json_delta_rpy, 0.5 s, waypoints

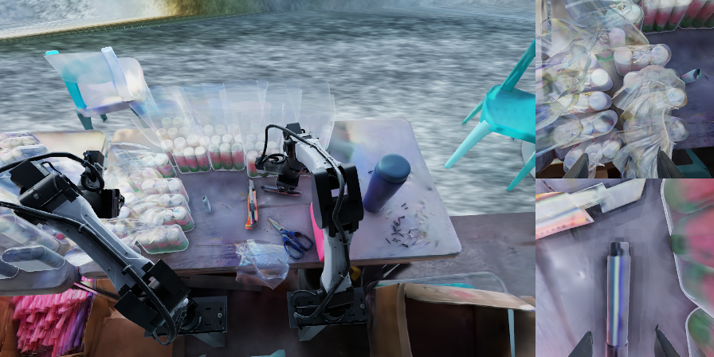R 398 -95 45, 8 26 -96, 97 -26 1, 44. L 233 348 281, 54 -5 -84, -9 -100 0, 50. Camera -150 -14 953, 53 -3 -85, -6 -100 0

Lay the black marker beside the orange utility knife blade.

{"right": {"position": {"x": -7.4, "y": 0.5, "z": -28.5}, "rotation": {"roll": -1.0, "pitch": 1.7, "yaw": -0.9}}, "left": {"position": {"x": 0.0, "y": 0.0, "z": 0.1}}}
